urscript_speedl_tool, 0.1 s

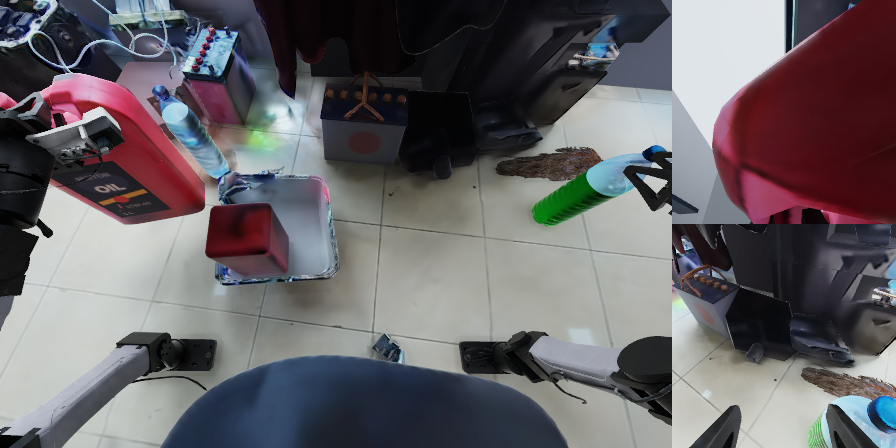R 538 397 269, -38 39 84, 91 0 41, 64. L -430 298 311, -17 5 98, 0 100 -5, 13. Camera 749, -1 93 37, 100 1 0

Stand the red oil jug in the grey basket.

speedl(in_tool([-0.048, 0.116, -0.044, -0.22, 0.04, 0.12]), a=5) # right
rq_move(80) # right
speedl(in_tool([0.111, -0.042, -0.016, -0.04, 0.13, -0.03]), a=5) # left
rq_move(255) # left
